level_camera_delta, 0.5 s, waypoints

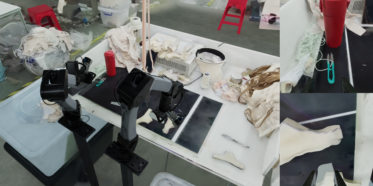R 112 894 765, -9 100 2, -69 -5 -73, 28. L -298 828 1072, 36 44 82, 91 4 -42, 41. Camera 944, 0 68 74, 100 0 0

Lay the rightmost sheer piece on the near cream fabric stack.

R468495509506495501496 L500500500500500500501
